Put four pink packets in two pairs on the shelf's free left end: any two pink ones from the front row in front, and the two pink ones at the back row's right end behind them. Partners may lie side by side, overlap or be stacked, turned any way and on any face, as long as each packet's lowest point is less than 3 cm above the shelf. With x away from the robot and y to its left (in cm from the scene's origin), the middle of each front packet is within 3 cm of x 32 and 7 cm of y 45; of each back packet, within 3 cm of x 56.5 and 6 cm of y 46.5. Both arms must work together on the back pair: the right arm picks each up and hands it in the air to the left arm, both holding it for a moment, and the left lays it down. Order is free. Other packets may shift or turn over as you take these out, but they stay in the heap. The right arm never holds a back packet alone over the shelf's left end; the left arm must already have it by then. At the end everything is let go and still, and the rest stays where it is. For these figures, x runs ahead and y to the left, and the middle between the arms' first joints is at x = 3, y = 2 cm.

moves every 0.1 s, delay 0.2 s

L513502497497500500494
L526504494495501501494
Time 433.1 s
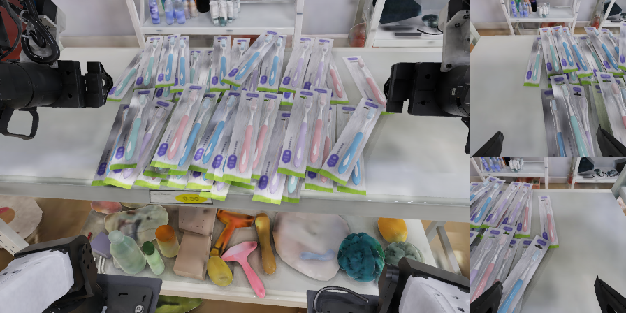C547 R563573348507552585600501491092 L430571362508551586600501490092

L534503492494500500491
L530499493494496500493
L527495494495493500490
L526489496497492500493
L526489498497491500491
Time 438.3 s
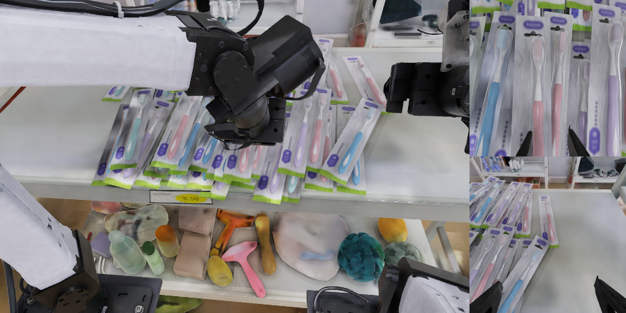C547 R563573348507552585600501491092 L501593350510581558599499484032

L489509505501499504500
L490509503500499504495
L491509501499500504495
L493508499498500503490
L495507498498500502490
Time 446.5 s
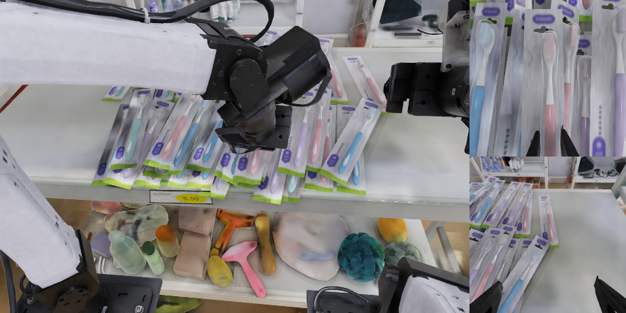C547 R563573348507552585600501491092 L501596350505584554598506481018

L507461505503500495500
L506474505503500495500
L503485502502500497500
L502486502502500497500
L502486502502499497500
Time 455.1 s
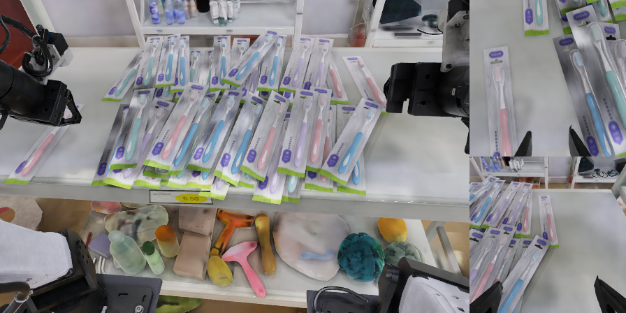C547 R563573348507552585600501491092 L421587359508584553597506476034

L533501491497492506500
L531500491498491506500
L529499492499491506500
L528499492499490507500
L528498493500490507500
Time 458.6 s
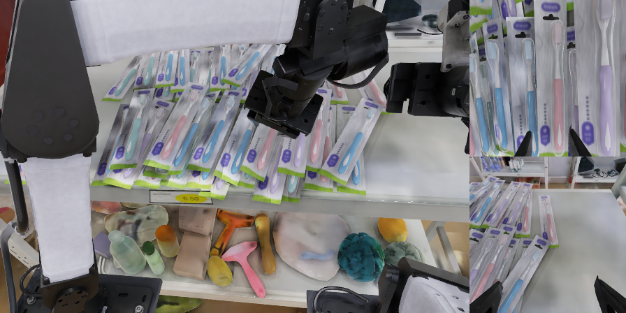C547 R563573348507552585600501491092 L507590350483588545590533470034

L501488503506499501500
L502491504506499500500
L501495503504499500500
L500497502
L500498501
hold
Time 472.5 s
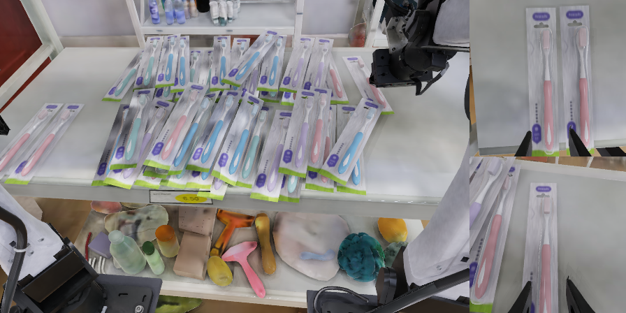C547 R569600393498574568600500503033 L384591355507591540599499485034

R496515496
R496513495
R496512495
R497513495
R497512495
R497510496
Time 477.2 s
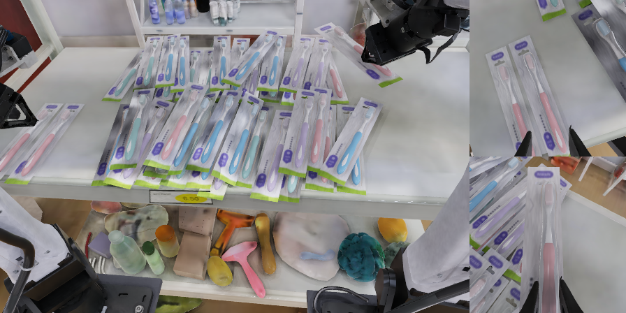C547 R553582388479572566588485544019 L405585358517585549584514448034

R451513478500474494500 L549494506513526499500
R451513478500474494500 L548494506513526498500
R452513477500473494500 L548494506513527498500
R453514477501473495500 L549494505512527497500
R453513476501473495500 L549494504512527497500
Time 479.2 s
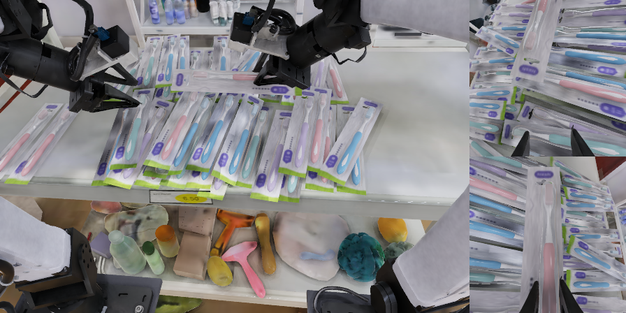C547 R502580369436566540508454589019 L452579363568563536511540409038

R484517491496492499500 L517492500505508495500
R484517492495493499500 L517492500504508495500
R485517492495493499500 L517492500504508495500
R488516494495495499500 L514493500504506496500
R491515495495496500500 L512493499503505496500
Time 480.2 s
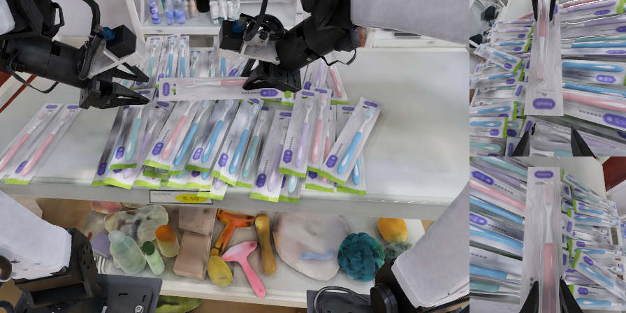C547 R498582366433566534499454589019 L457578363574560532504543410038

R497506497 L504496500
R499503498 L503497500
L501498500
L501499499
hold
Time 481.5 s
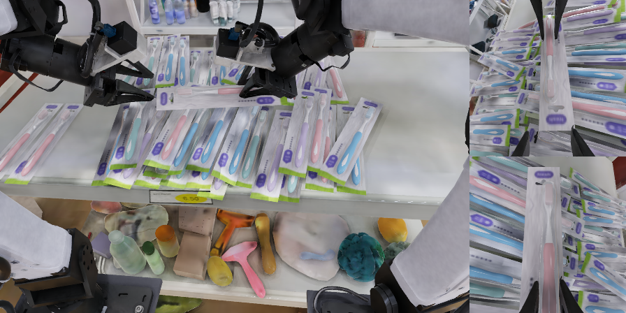C547 R496584366433568531498457590019 L459576364576557532503545411038

hold
L509503501
L520504502500499502500
L525508499497498502500
L521512496493495502500
L515515498492494502500
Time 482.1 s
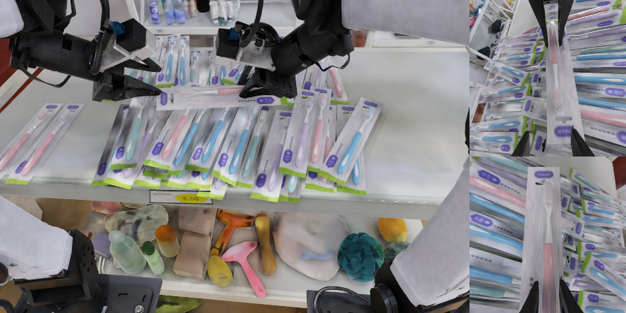C547 R496584366433568531498457590019 L466574365576555533501551414038

L510517500492494502500
L506518501493495502500
L503518501493496502500
L502518501494497502500
L502517502495497502500
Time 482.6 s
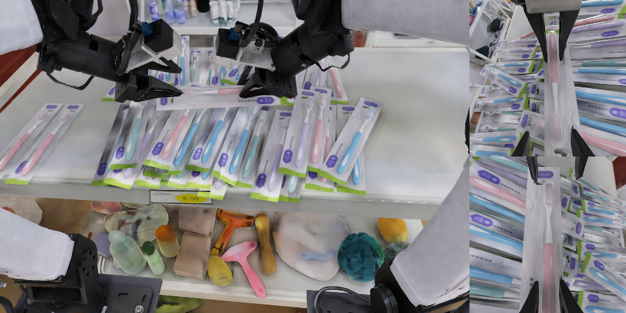C547 R496584366433568531498457590019 L471576365575557533503548412038

L503519502495497502495
L503519502495498503495
L501519501495498503500
L499517501495498503500
L497517501495498502500
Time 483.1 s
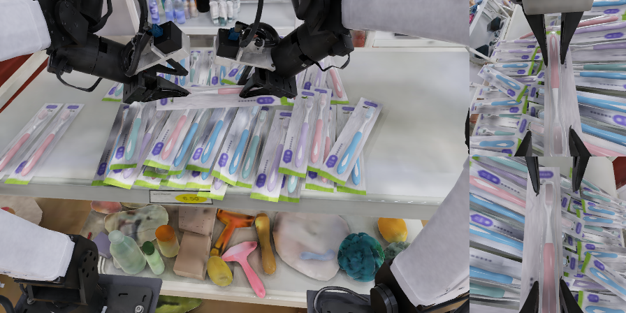C547 R496584366433568531498457590019 L474577366575557534503548413034

L497517501495498502500
L497517500495498502500
L497516500495498502500
L497513501496498502500
L498507501498499501495
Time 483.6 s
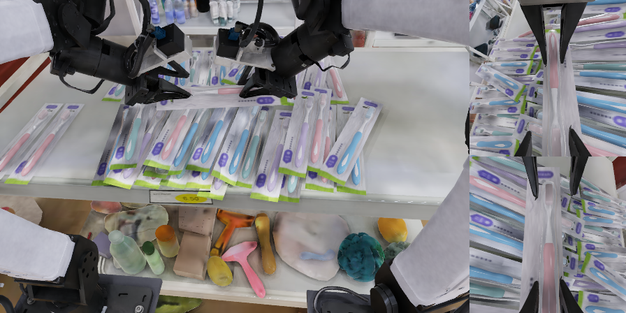C547 R496584366433568531498457590019 L474580366574558533504545411034

L499503500499500501495
L499501500500500501490
L499500500500500500490
L500500500500500500490
L500500500500500500490
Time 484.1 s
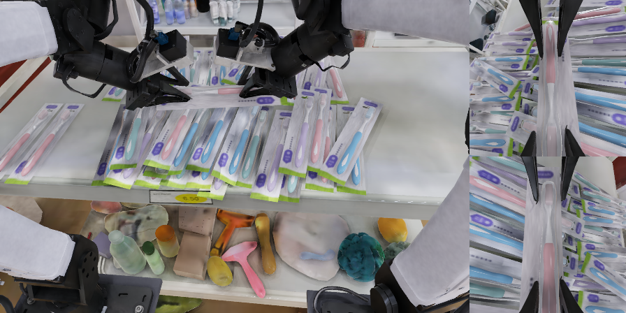C547 R496584366433568531498457590019 L473581366573560533504544410021

L500500500500500500491
L500499500500500500491
L500499500500500500495
L500499500500500500495
L500499500500500500495
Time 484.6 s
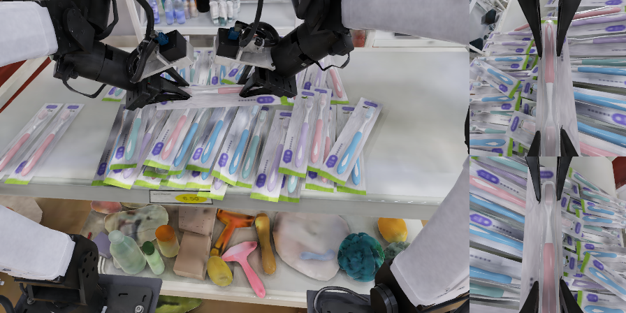C547 R496584366433568531498457590019 L473581366573560533504544410017

L500499500501500500505
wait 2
R500501499500500501516
R500501499500500501516
R500501499500500500510
hold
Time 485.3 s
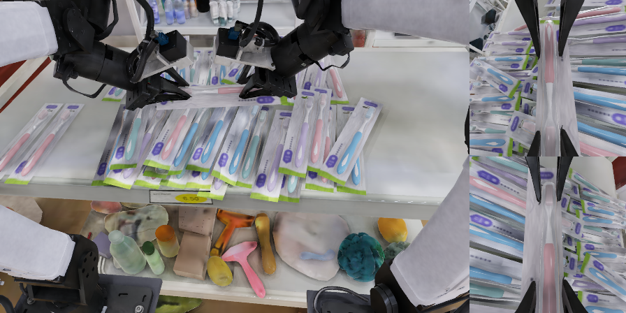C547 R496584366433567531498457590033 L473581366573560533504544410017

hold
R501502500
R513495498500502500500
R525487495499504500500
R532486498498510499500 L487499507498494499500
R535484506499517500500 L475499514496487499500
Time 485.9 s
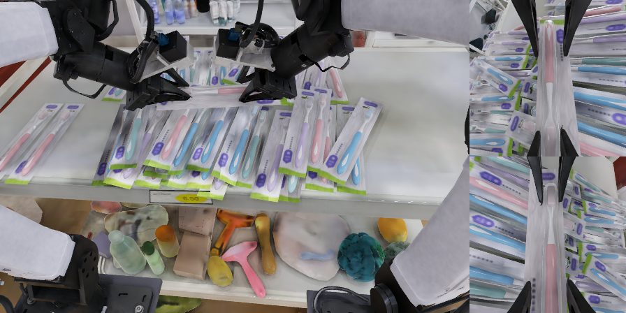C547 R498585364433569529498460592034 L473581366573560533504544410017

R532490511497522500500 L464498521494481498500
R532498513494526499500 L460498524493478498500
R532503515493528499500 L459498526493477497500
R533503516493529500500 L459497528493477497500
R534502515493530500500 L459496529493477496500
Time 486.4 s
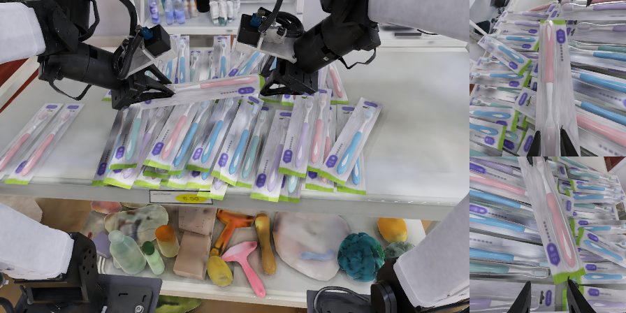C547 R508582367441570540519464591034 L462582372566561544523538411017

R535501515493531501500 L459494530494477496500
R535501515493531501500 L458494530494476495500
R535501515494531502500 L457494529494476495500
R535501515494531502500 L456494529494476495500
R535502515494531503500 L456494529494476494500
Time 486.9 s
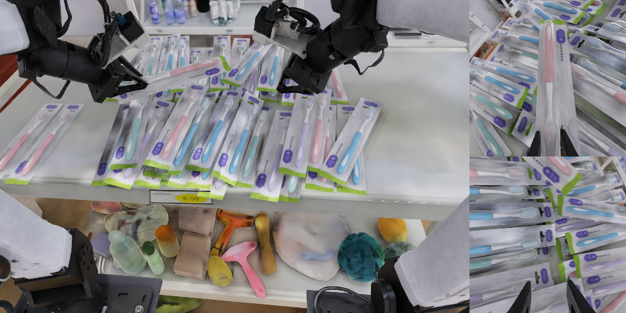C547 R517584372455574550548473583034 L446583381554563556550529418017

R536503515494531503500 L456494529495476494500
R536504516494531503500 L455495528495475494500
R536506516494531504500 L455495527496475494500
R536507518494531504500 L454496528496475493500
R536508518495531504500 L454499527496475493500
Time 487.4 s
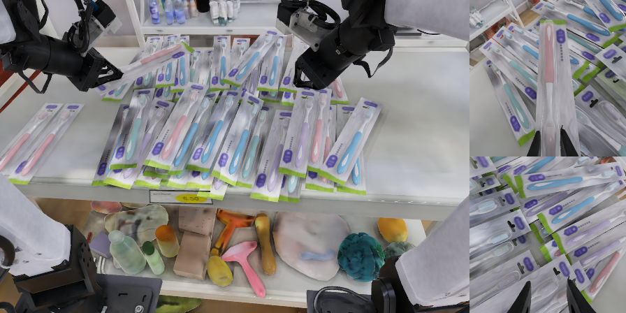C547 R526586377469576557574482564034 L431583391541564566573520435017

R536506518495531504500 L453502527496475493500
R536504519497531505500 L454505526497475493500
R536502520497531505500 L453507526497475493500
R537500521499531505500 L454510525497475492500
R537499520499531505500 L453510525498475492500
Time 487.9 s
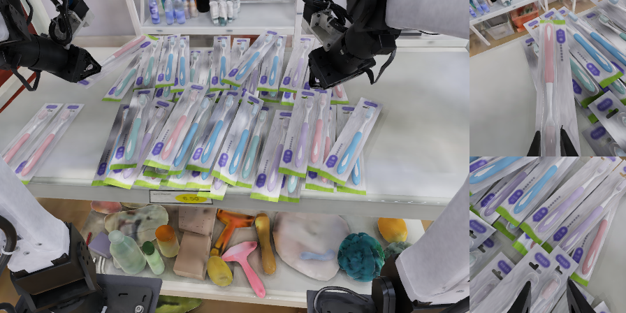C547 R536591381483580558592493537034 L416586400526564573590511458017

R537499520500532505500 L453512524498475492500
R537498520500532505500 L454513523499476493500
R529496516501524503500 L462521518499480495500
R522494512502516501500 L470529513499485496500
R516492509503510500500 L480529506499490497500
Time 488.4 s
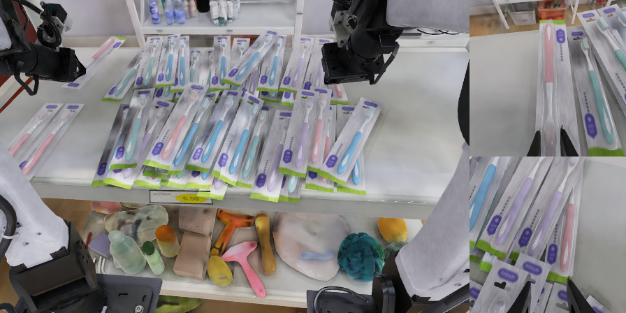C547 R545594386496582558600501505034 L401593410510562577599503485017

R514491509503507499500 L487531499497493497500
R514492508502506498500 L490526497496495498500
R513492508502505498500 L490519498496496499500
R511494506502504498500 L490514498497497500500
R507498503 L491512499498497500500
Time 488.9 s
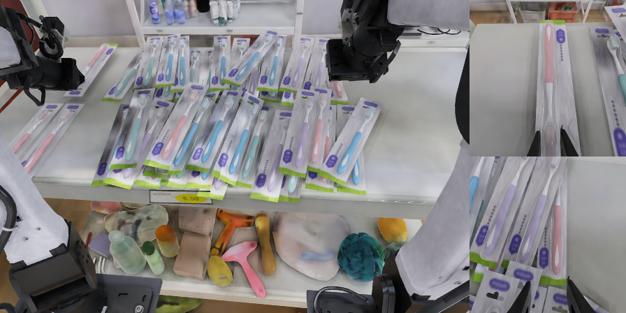C547 R547592388499580559600502499034 L399599411508562578599500490017

R503499501 L491511499498497500500
L491511498497497499500
L491511498497497499518
L491511498497497499518
L493509499498497500511
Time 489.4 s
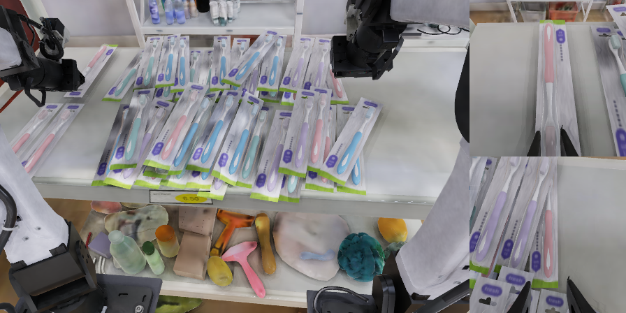C547 R549592388501580560600500497034 L398601411507563578600500491029

L495505499
L497502500
hold
L499489498
L500480497
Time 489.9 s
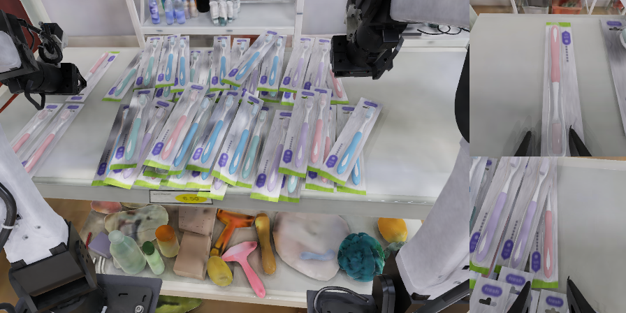C547 R549592389501580560600500497034 L397602411505564577600500493034

L500471497
L499469500503501501500
L498464499505501502500
L497461497506501503500
L499459497507501503500
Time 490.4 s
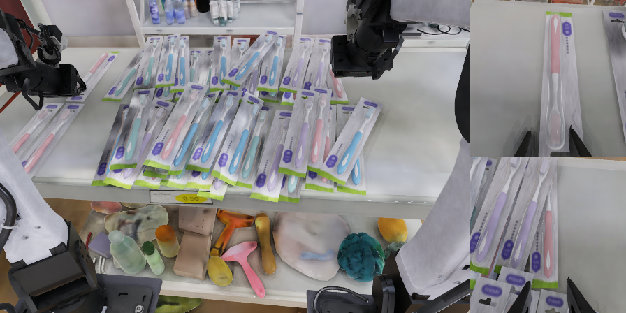C547 R549592389501580560600500497034 L396603408506568573600497494034

L499460498507502503500
L501464498506503503500
L501466498506503503500
L501465499507503503500
L502463499507503503500
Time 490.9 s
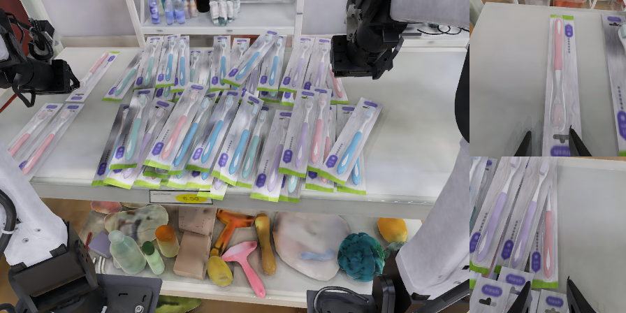C547 R549592389501580560600500497034 L395599405505568573600497496034

L503467500506504503500
L503470502506504503500
L503471504507504503500
L503471504507504503500
L503471504507504503500
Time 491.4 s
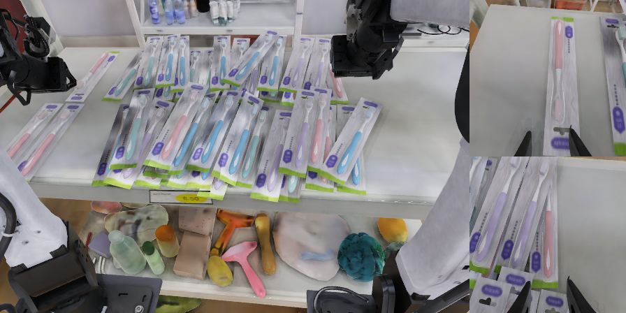C547 R549592389501580560600500497034 L395597404505568573600497496034

L503471504507504503500
L503475503506503503500
L502485502503503502500
L502496501
L501502500
L501503500
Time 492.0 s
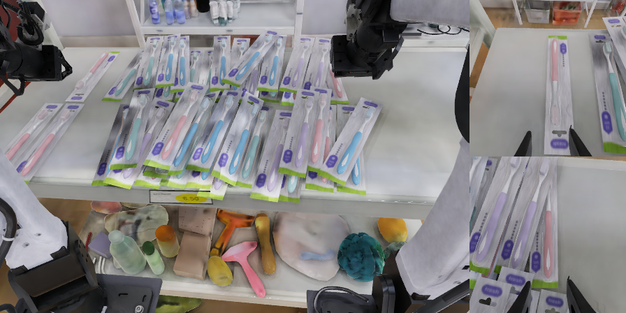C547 R549592389501580560600500497034 L396589405505564577600501492034

L500504500
L500503500
L500503500
L500503500
L500503500
L500502500
L500502500
L500502500
R501508505 L500502500
R501515510502500500500 L500502500
R501524512502501500495 L500502500
R502534507499501500495 L500502500
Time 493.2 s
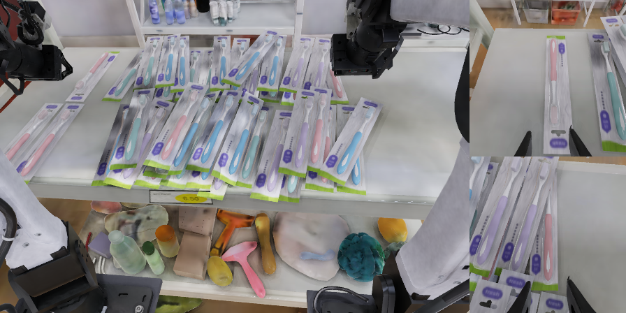C547 R549590392502577564600500497034 L396589405506564577600500492034

R501542502495501500500 L500502500
R501543502494501500500 L500502500
R501537500494501500500 L500502500
R501531497495501500500 L500502500
R501523495495501500500
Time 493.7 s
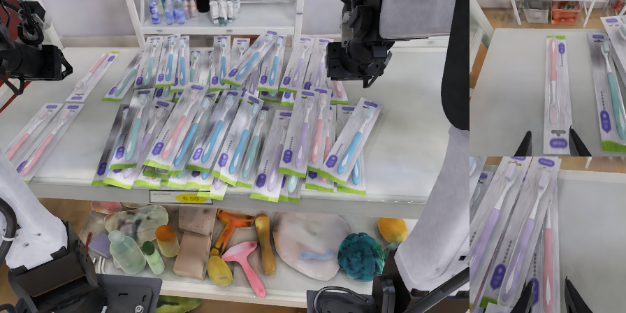C547 R549599397502575566600500497030 L396589405506564577600500492034

R501518493495501500500
R501517493495501500500
R501515493496501500500
R501516493496501500500
R501516493496501500500
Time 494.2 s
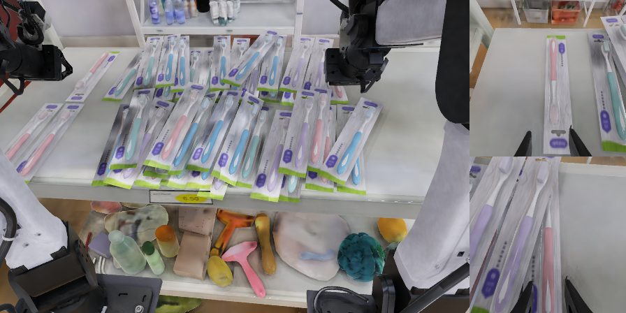C547 R549601398502575566600500497030 L396590405506564577600500492034

R501513494496501500500
R501509496
R501504497499500500495
R501503497499500500495
R501502498499500500490
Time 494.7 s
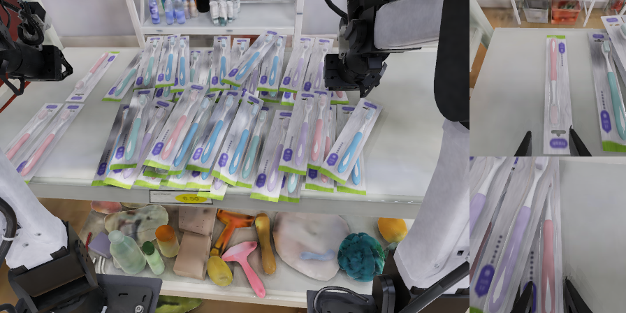C547 R549604397502577563600501497027 L396590405506564577600500492034

R501501499500500500490
R501501499500500500490
R500501499499500500491
R500501499499500500495
R500501499500500500495
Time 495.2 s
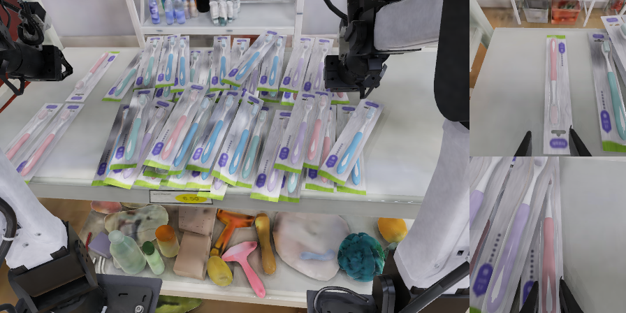C547 R549604396502577563600501497019 L396590405506564577600500492034

R512499499500500500495
R524498499499500500505
R533494499
R533490499
R524477501
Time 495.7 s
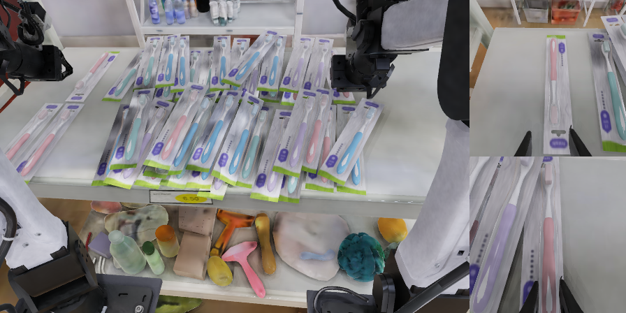C547 R557604395503578562600501494019 L396590405506564577600500492034

R517464503502497499500
R506450507505496499500
R500439509507496499500
R496446511509496499500
R496456512510496499500
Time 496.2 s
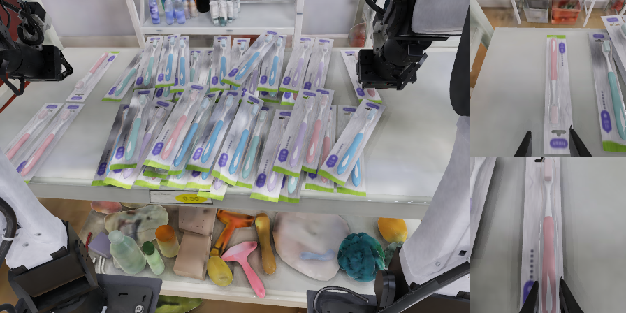C547 R564599392504583555600501493019 L396590405506564577600500492034

R496466509509497500500
R495469508508497500500
R496469508509497500500
R496469508509497500500
R496472507508497500500
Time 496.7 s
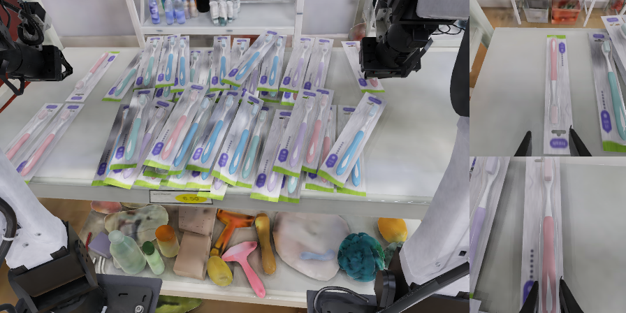C547 R564595393503582557600501493019 L396590405506564577600500492034

R497480505506498499500
R498491503
hold
R499502501
R499502501
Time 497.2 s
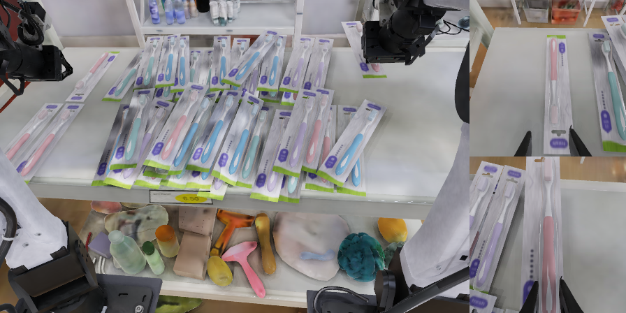C547 R564588395503578563600500496019 L396590405506564577600500492034

R499502500
R500502500
R500503500
R500502500
R500503499
R500503499
R501503499
R490501495499493498500 L511498493501507502500
R480500490499485496500 L523495486501515504500
R471498485499478494500 L533490480502522506500
R464498481499474493500 L539478479505526508500
R461498481500472493500 L541471480508528509500
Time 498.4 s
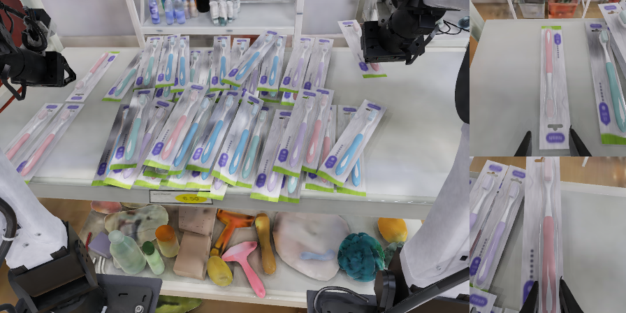C547 R561587394499577563600497505019 L399594401511568573599501484034

R462499481500472493500 L543472479509529509500
R462501480500472493500 L545477479509530509500
R462502479500472493500 L545479478509531508500
R462502479501472493500 L545479478510531508500
R462502479501472494500 L544478478511530507500
